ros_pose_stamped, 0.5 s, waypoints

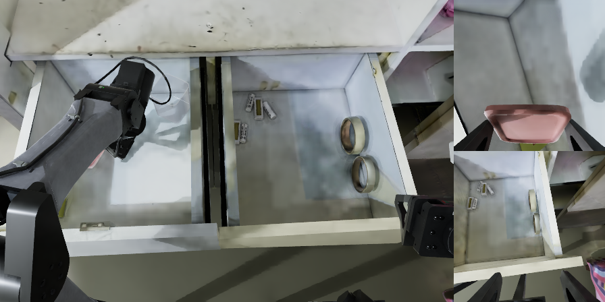R 169 -292 292, 65 -7 -76, -8 -100 2, 65. L 380 266 116, 28 61 -74, -25 -70 -67, 79. Camera 53 1 728, 42 -3 -91, -2 -100 2
right_pose: {position: {x: 0.1685, y: -0.2918, z: 0.2919}, orientation: {x: 0.938, y: -0.035, z: 0.345, w: 0.022}}
right_gripper: {position: 0.0652}
left_pose: {position: {x: 0.3805, y: 0.2661, z: 0.1161}, orientation: {x: -0.917, y: 0.170, z: -0.085, w: 0.350}}
left_gripper: {position: 0.0789}

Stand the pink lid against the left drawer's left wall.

right_pose: {position: {x: 0.1685, y: -0.2917, z: 0.2921}, orientation: {x: 0.938, y: -0.034, z: 0.345, w: 0.022}}
right_gripper: {position: 0.0659}
left_pose: {position: {x: 0.3862, y: 0.2779, z: 0.1437}, orientation: {x: -0.892, y: -0.080, z: -0.189, w: 0.404}}
left_gripper: {position: 0.0386}
